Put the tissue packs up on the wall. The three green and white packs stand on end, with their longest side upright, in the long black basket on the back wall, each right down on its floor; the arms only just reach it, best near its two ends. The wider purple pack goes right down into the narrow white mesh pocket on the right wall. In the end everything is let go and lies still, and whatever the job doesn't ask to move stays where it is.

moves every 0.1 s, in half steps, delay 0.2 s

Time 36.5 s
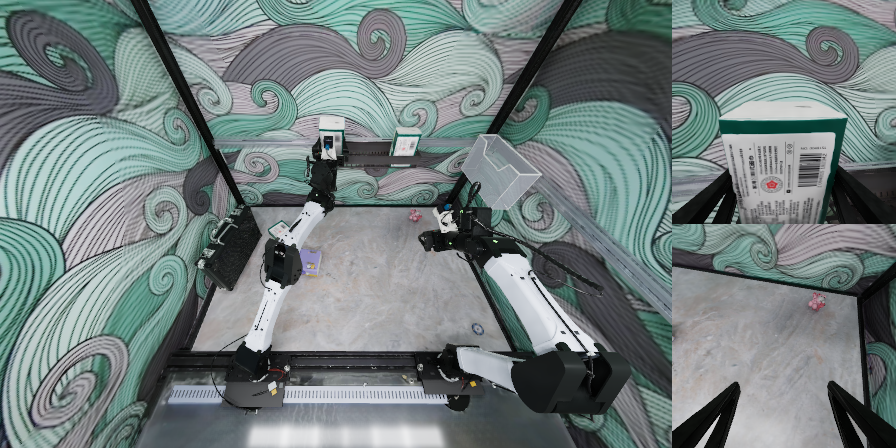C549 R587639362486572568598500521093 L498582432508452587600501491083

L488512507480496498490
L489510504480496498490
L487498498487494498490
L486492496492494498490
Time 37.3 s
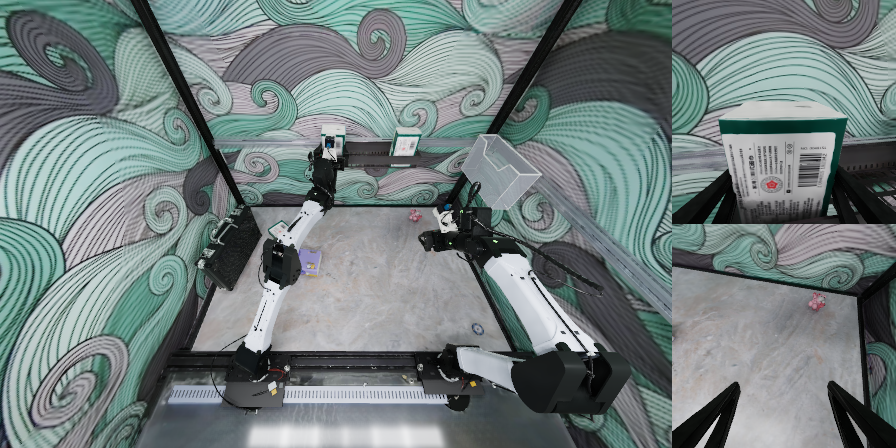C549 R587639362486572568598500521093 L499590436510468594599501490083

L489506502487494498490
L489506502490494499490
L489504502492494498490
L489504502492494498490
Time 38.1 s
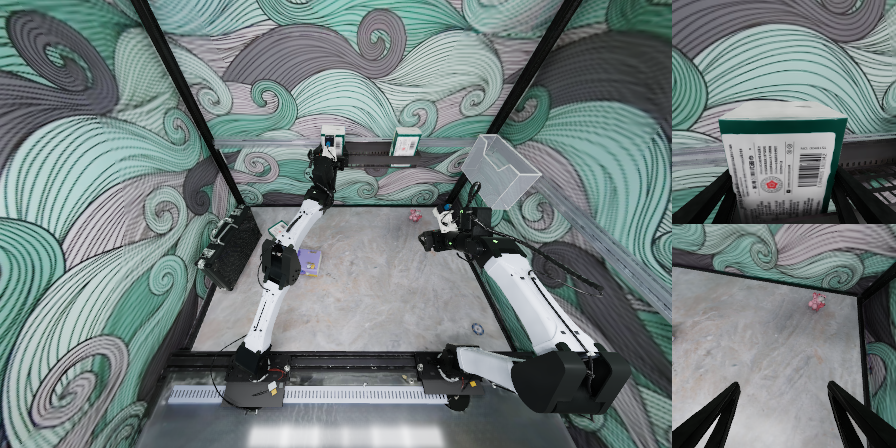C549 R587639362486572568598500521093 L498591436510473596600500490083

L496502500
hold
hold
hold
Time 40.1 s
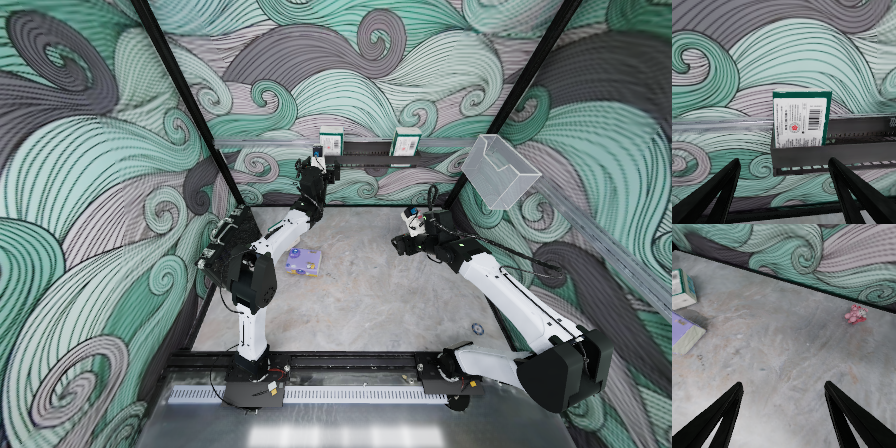C549 R559643362474571565593500538086 L488596417506486599600500494092

R441538509499496498500 L466528457481500499500
R424542509499492498500 L458548448473502502500
R440536508497492499500 L470532464480502502500
R442530511500494500500 L471526462482504501500
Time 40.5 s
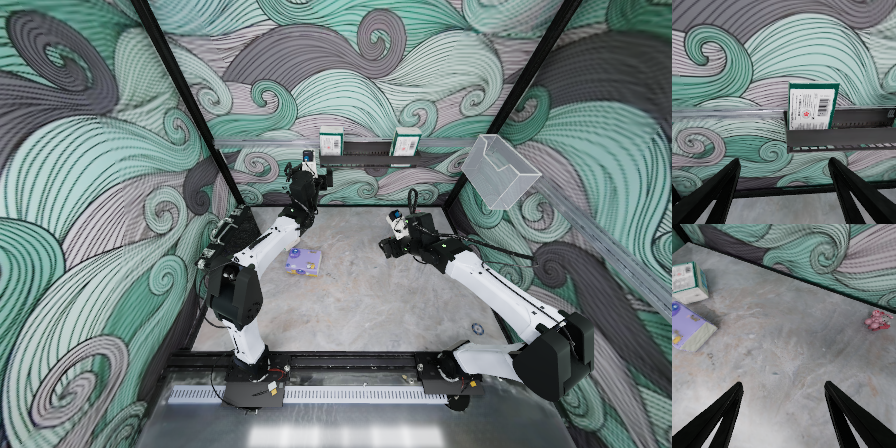C549 R548647362470572563590499544086 L481597409504494600600499496092

R435524512503494501500 L475536457480506502500
R417526512503490501500 L466552446473506502500
R434520511503492501500 L479536464480506502500
R438520513503494501500 L478530462480506502500
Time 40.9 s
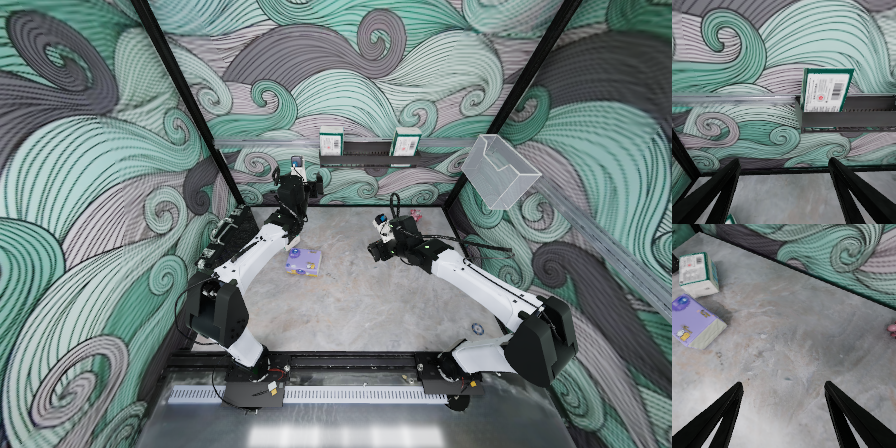C549 R538652361467573560587499549086 L473601401502503600600498498092

R435518515503494501500 L476540459478506501500
R416524514503492501500 L464554447471506503500
R433522509501494502500 L478542462478506501500
R435526508501494502500 L478536462478506501500
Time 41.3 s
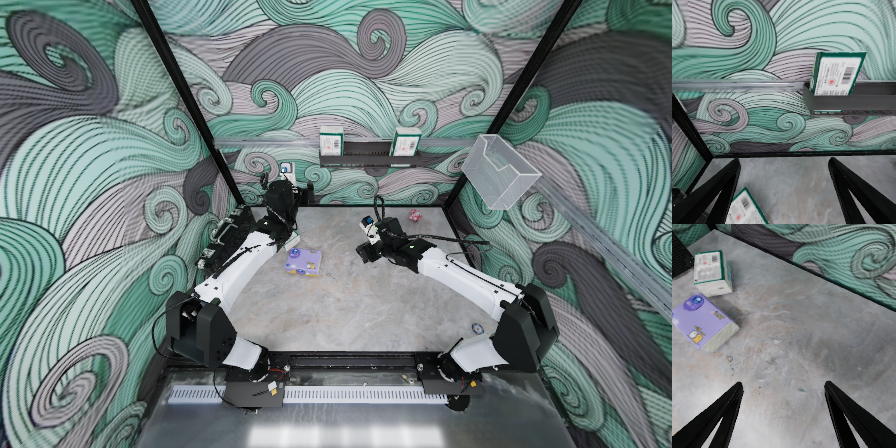C549 R527655362463573558584499555086 L466604393501513599600498499092

R433526512501494502500 L478544458475508501500
R416528514503490501500 L464558447469506502500
R432526507502492499500 L477544460478506501500
R436528505500492500500 L481542460478506501500
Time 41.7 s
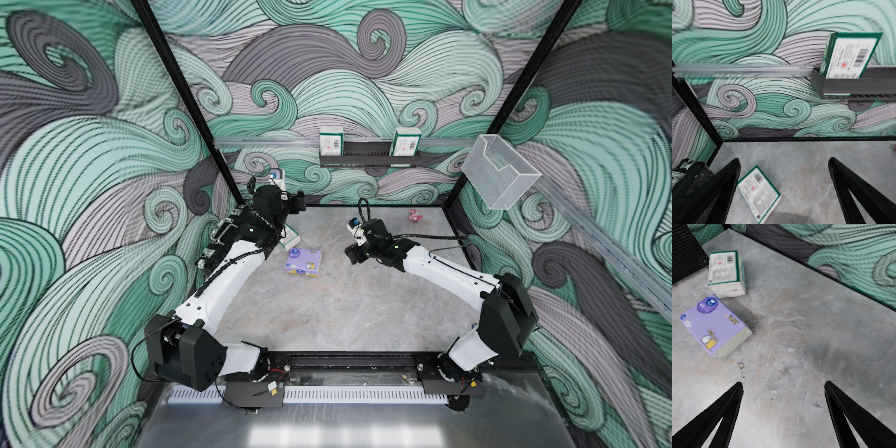C549 R516657362459573556580499560086 L458608385500522597600499500092

R431526508502492499500 L478548458475508501500
R414530511502490499500 L464556447469506502500
R434532506500492500500 L477542460477506500500
R437536502499492498500 L481542460477508500500
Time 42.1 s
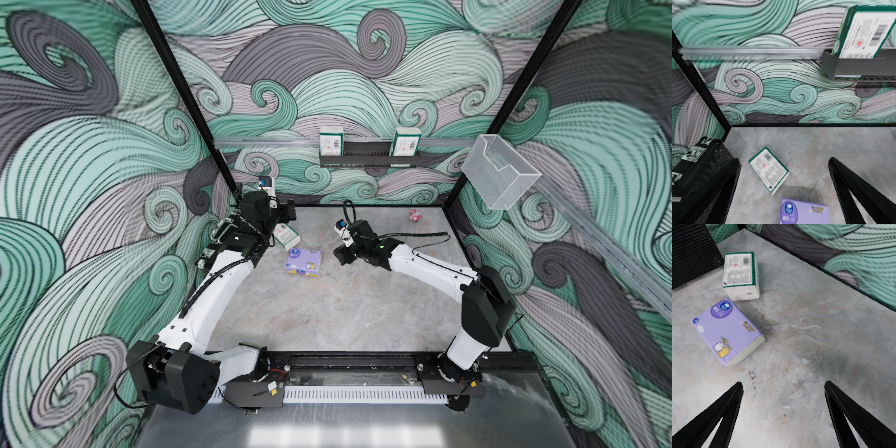C549 R505660363456572553576499565086 L451612377499532595600499501092

R433534504499490498500 L479550457473510502500
R413534507500488500500 L464558447469508502500
R434536499499490498500 L479544459476510502500
R434542494498488497500 L482542457476512502500
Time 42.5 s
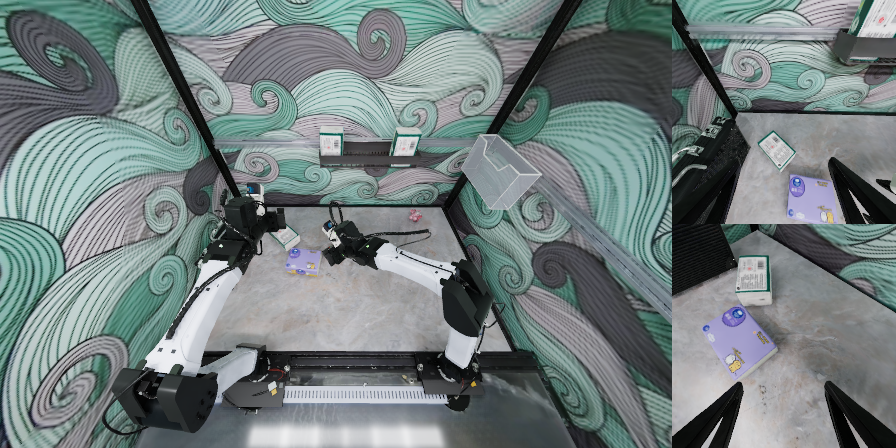C549 R494662364453572551573499568086 L444615369498541591600498503092

R430542499498488497500 L478546455473512502500
R419542503499486498500 L470552448470510504500
R437546495497488495500 L481544460476512502500
R449548488496488493500 L503534477483514503500
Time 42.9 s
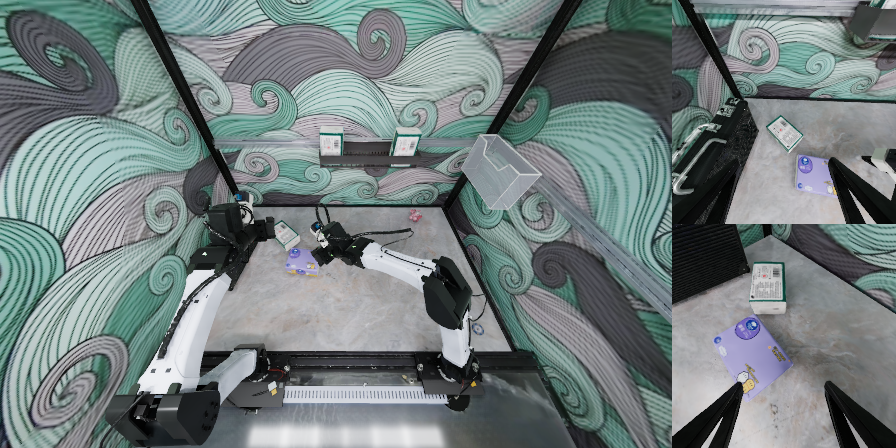C549 R483664365449570550569499572086 L436619361497550586600498505092

R457544490494488494500 L515526494488514503500
R457540493494490494500 L517520502492514502500
R463544492494490494500 L515514505494512501500
R468546489495490491500 L514512508497510502500
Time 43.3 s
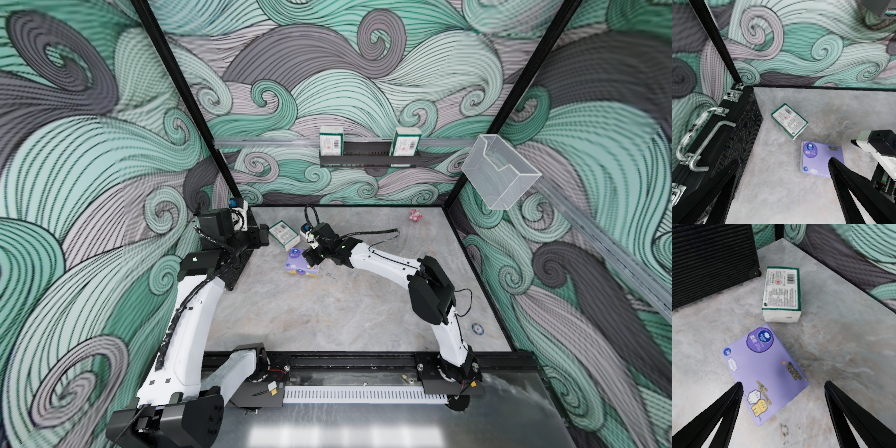C549 R474666365447570548566499575086 L433622356497556583600498504092

R476548486495492491500 L512510509497510502500
R477546488495492491500 L511510510498508501500
R480544489494492494500 L508508509498506501500
R478544490494492494500 L504504507
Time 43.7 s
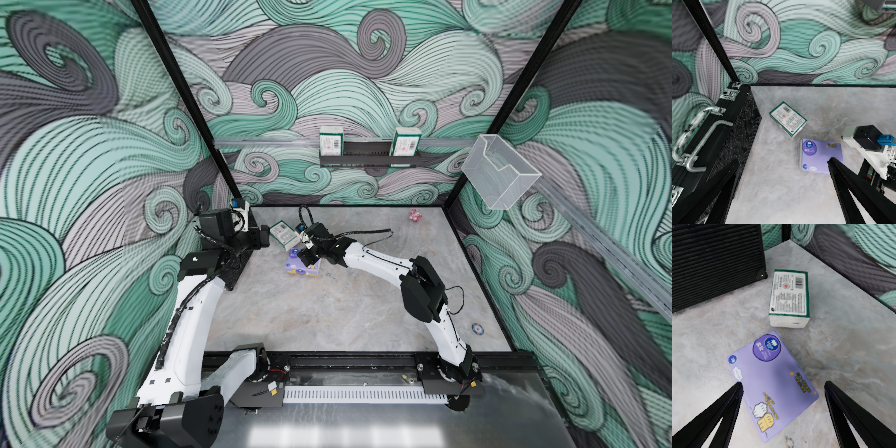C549 R470667366446570546564498577086 L434623356499557582600499502092

R478544490494494494500 L500500504
R482542490494494494500 L499498503
R488540488494494494500
R493540488496496493500
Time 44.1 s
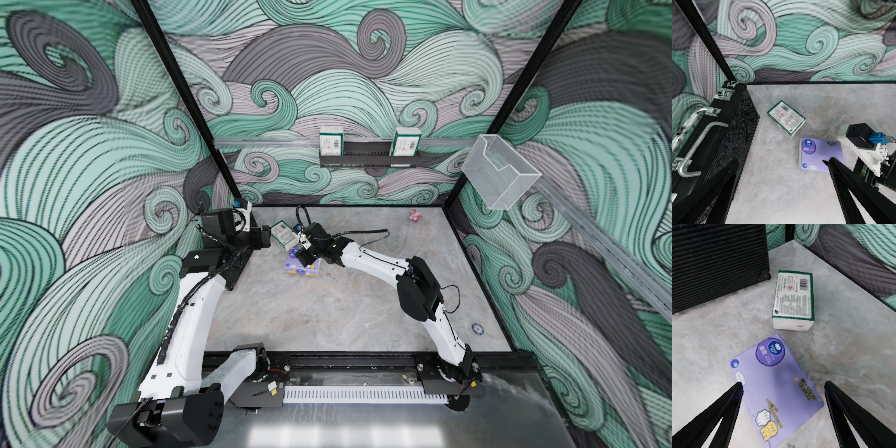C549 R467668366445570545562499578086 L435624357501559581600499500092

R494538490496496493500
R494538490496496493500
R495538491496496493500
R498534492496498493500
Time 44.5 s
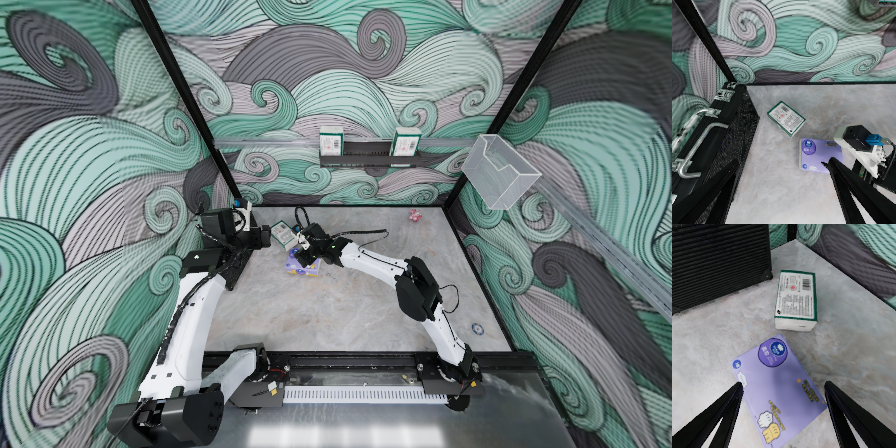C549 R466669365445571545562499579086 L435624357501558581600499499092

R499524494
R498508497
hold
R499494503
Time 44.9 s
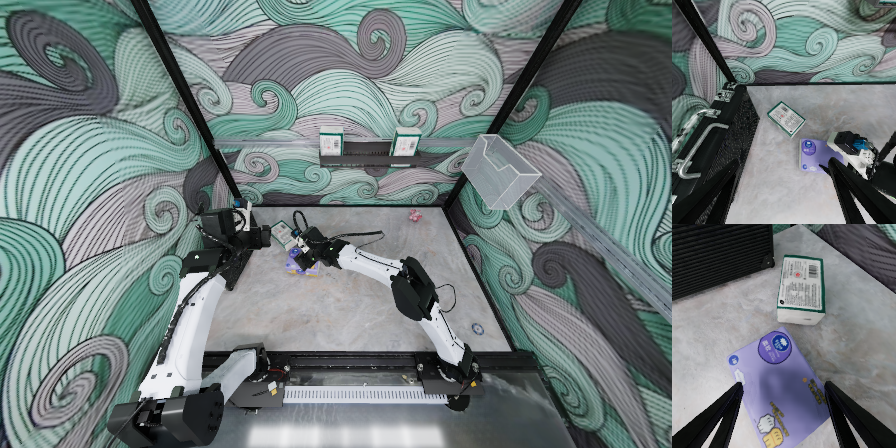C549 R466674364447573542561498579086 L435624357501558582600499499092

hold
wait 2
R498528497 L500498500
R494558490 L502498499
R495558491
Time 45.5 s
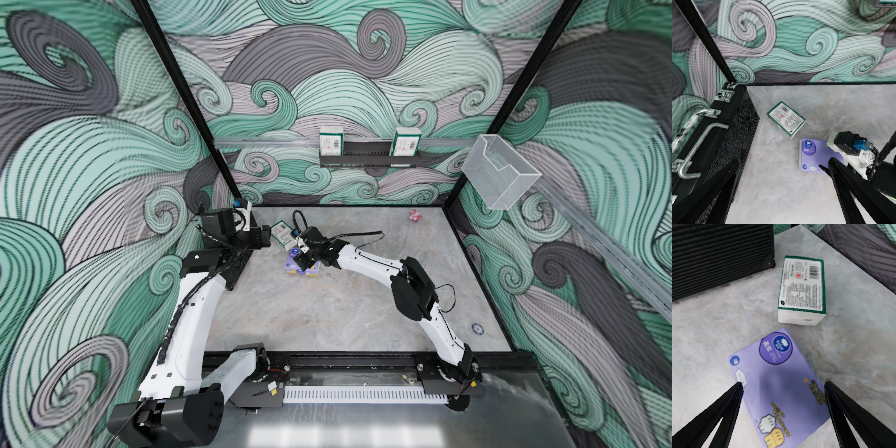C549 R466673364447573542561498579086 L435624357501558582600499499092

R497564490 L499522519491488496500
R495554496 L499544538484480493500
R497544499 L498554548482474492500
R503544498 L493550555482468492500
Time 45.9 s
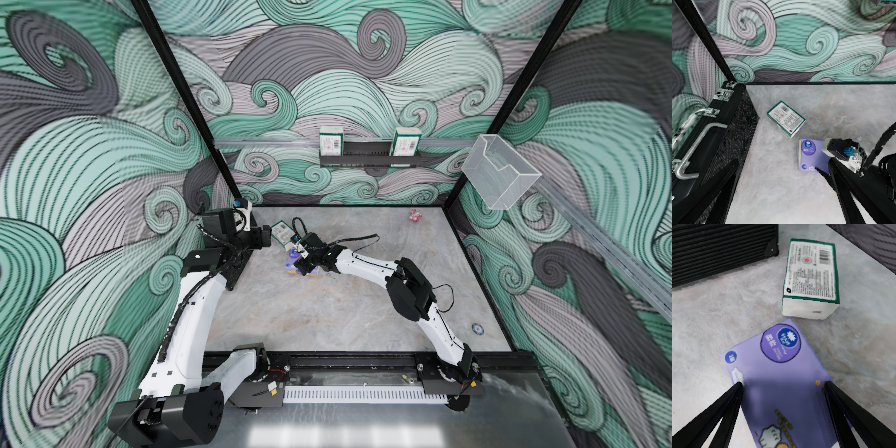C549 R465680362446573542560498580086 L435626358501560580600498501093

R510548494 L489536557486464492500
R514550492 L488526555489466493500
R533548485494502494500 L487536554486464492500
R550548478493504492500 L490542554484462493500
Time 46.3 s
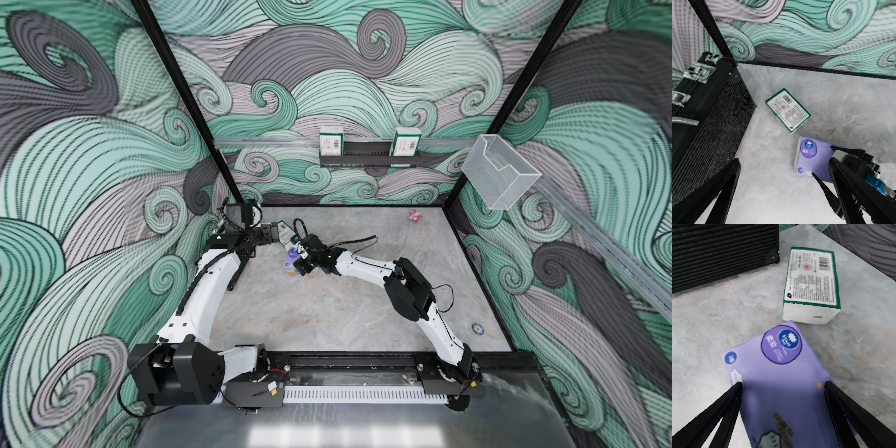C549 R463681363443570544560498580086 L436638367495571570599495513093

R561546474492506491500 L492540549484466493500
R576542467490508487500 L492548546480466493500
R590544464487508486500 L490552543477464493500
R592548463486510485500 L492548542478466494500
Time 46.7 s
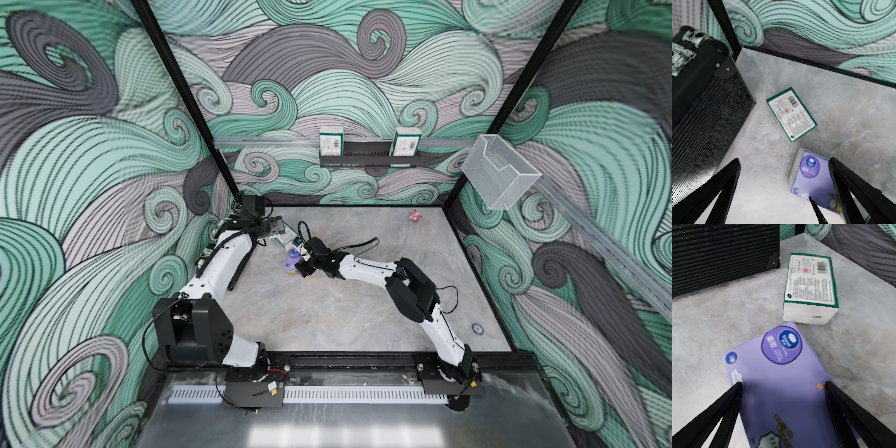C549 R465681362440566546560498580086 L435647376488577562596492528093

R598548466485510483500 L494556538475466494500
R602548468488512484500 L493562536474464495500
R598548470488512484500 L494556534476466495500
R602548468487512482500 L493562532474466495500
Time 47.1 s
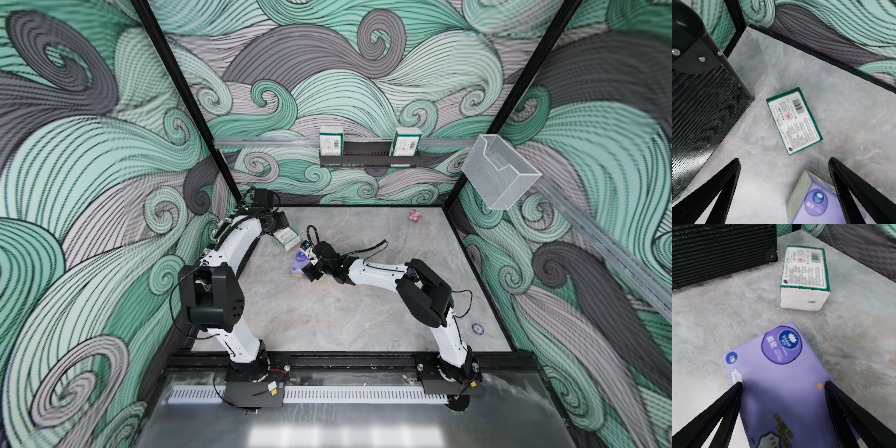C549 R473681357441566546561499579086 L435655386484584552590491542093

R603548470487512482500 L495564531471464494500
R600548469488512484500 L494558529472466496500
R605548469488514484500 L494566525469466495500
R606548468488514484500 L495572519465466495500
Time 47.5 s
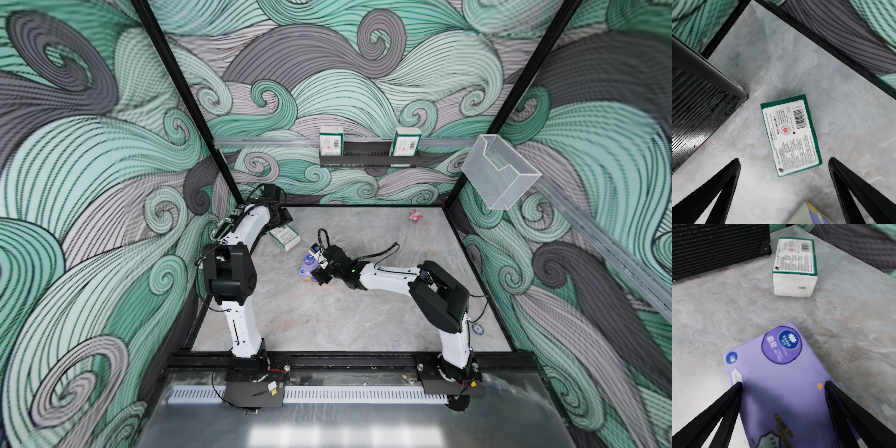C549 R483681354441566547563500578086 L435664396482589541582491556093

R602548468487514482500 L495566515466468497500
R610548466487514482500 L495548491471476498500
R617546462488516484500 L493530465473486502500
R602546468488514484500 L494510457480492505500
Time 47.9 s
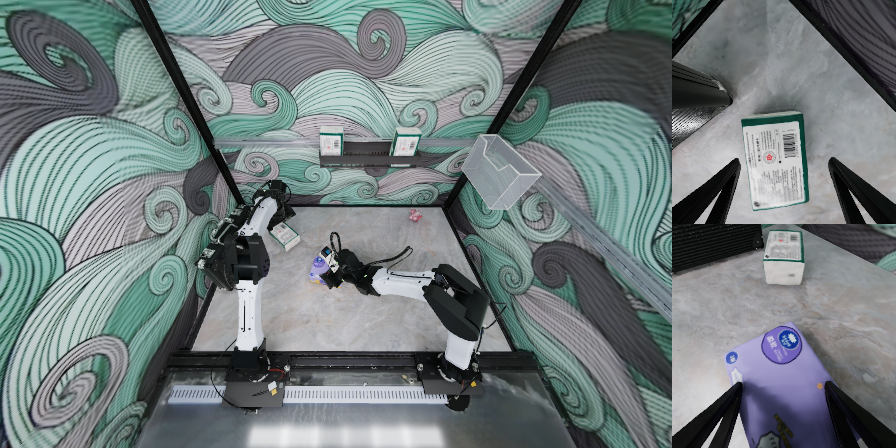C549 R492681351443566549565500576086 L435674406481593531573493568093

R605546466487514482500 L496502473489494504500
R609546464488514484500 L494504478489496504500
R598546466488514484500 L495504480491496505500
R604546465488514484500 L494504482491496505500
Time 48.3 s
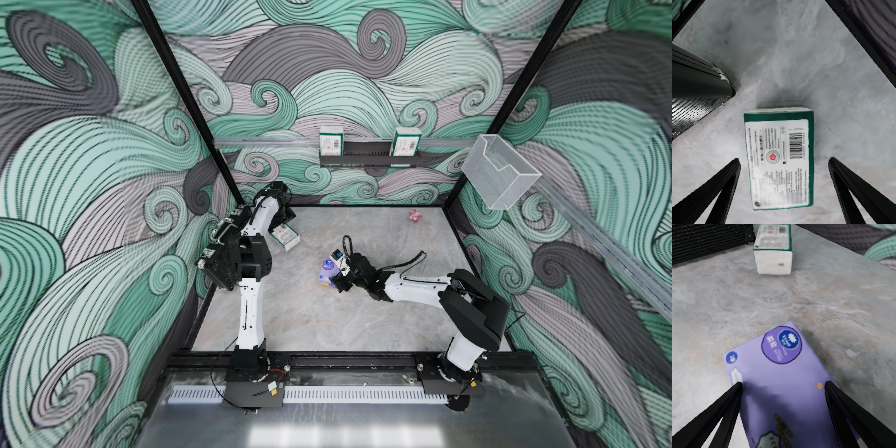C549 R503681347444566551567500574086 L434676403481595524571496571093

R606544464488514484500 L496506489493498504500
R597544464488512484500 L499504494
R602544461485512483500 L502504499
R605544457486512485500 L503506501
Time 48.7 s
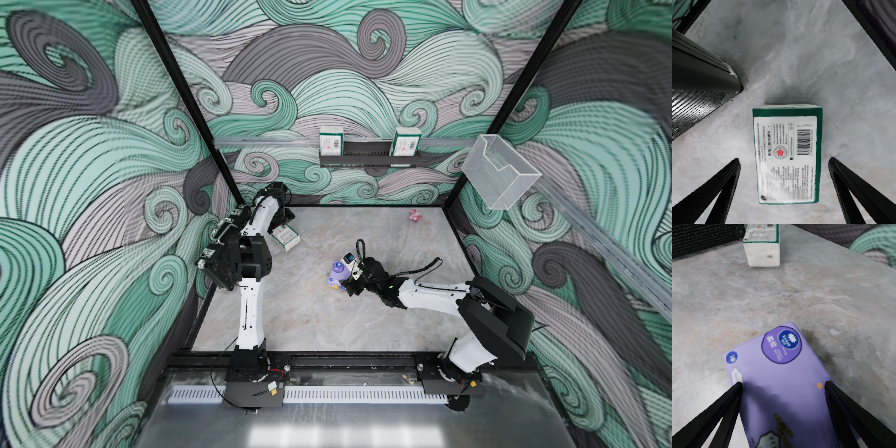C549 R513681344446566553570500571086 L434676401479596521570500572093

R592544460488510484500 L503506501
R591538458486510485500
R587532458486508485500
R577508462487506486500
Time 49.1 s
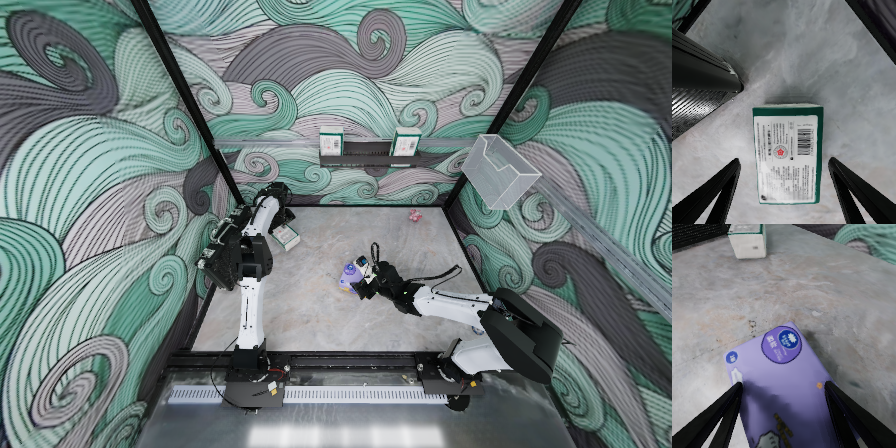C549 R524681341449566555574500568086 L434676401478596520570501572093

R557484467487504486500
R533460476488500488507
R520446486490498492507
R514452492495498496500
